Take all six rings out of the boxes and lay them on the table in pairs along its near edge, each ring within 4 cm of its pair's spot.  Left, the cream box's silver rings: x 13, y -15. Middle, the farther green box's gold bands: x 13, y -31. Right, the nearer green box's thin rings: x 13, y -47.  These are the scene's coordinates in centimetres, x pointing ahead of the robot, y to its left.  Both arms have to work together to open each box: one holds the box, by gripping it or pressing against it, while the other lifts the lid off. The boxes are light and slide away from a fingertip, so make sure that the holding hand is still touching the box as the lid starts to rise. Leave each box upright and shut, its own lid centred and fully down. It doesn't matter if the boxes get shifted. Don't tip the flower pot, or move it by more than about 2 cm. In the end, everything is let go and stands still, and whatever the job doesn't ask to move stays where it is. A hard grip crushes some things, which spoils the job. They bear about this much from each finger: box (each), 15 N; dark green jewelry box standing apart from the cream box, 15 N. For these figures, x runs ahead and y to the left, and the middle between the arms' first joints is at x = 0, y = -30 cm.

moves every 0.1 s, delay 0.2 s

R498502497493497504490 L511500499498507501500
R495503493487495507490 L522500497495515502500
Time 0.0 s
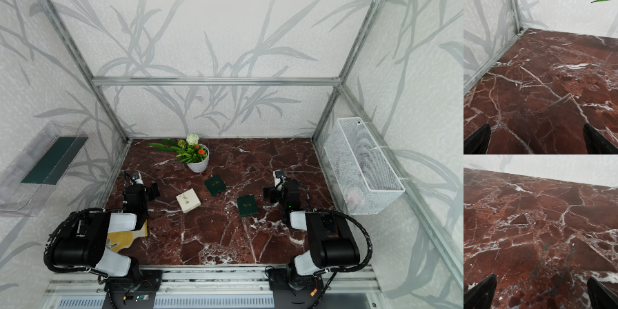C551 R551708376483545588598499520095 L397708371467544583593501536096

R493502492483493510485 L535499495494520503500
R492496494484492512490 L545497494493522504500
R491498493485493511495 L543500494494520504500
R490502490484493511490 L542502493493518504500
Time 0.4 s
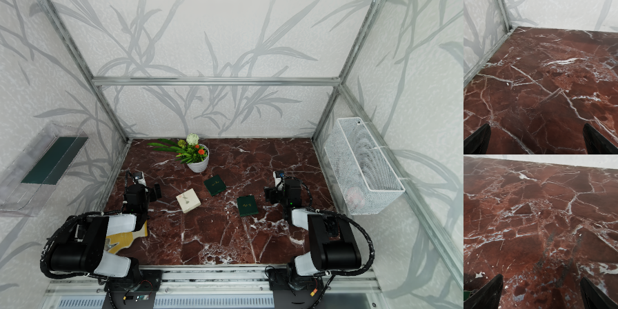C551 R550711375478554581597505523079 L403707370476547585597504525096

R489502488483492511490 L541501493493517504500
R491499490485493511495 L541498494494517504500
R491499491485493511490 L543494496495517504500
R490502489483492511490 L544492498496517504500
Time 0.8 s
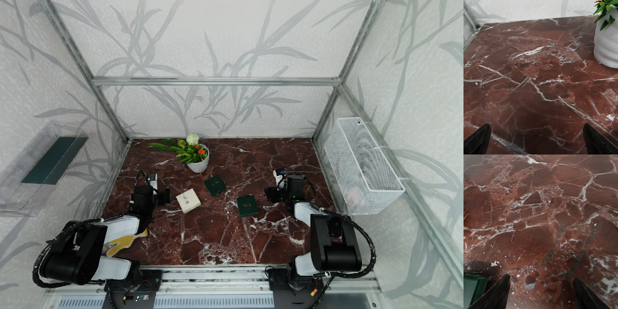C551 R549712372468564570595518527067 L417709367491553584600508505096

R491504489483492511495 L542492498496516503500
R491503489483492511490 L542492497496516503500
R490503487483491511490 L543492497496516503500
R490502488484491510495 L542492497496516503500
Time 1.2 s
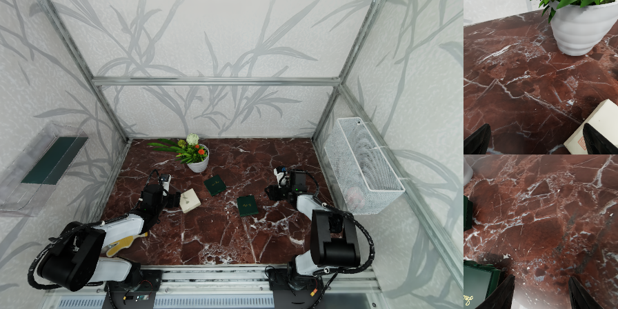C551 R547712370459570558591530528055 L431709365504558581599511487096

R490501487484491511490 L543493497496517503500
R490501486484491511490 L544496496495517503500
R491500486484492511495 L543499495494516503500
R490500486484491511490 L544499495494517504500
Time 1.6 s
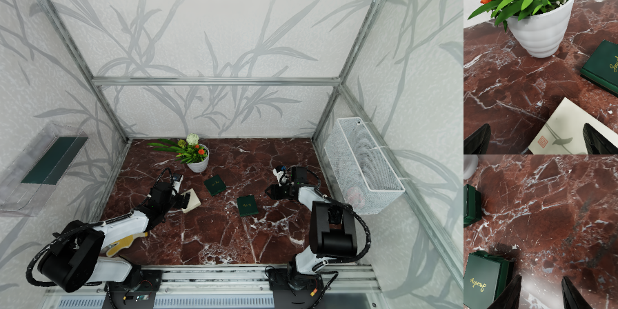C551 R545714368450574544587542527041 L444707364516561577595512471096

R490499486483491512490 L544498495494517504500
R490499486484492512495 L542498495495517503500
R490498485484492512490 L544498494494517503500
R490498483483492513490 L545499493494518504500
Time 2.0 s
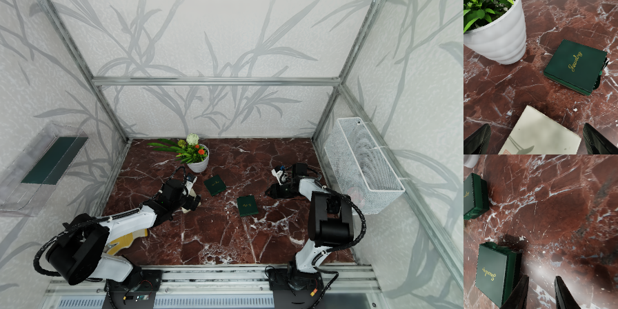C551 R544715366442576529581552525029 L458706363527566570588512454096

R491497485484492513495 L544499494494517503500
R491497485483492513491 L544499493494518503500
R490495484483492513491 L544499492494518503500
R490494484483493513494 L543499492494518503500
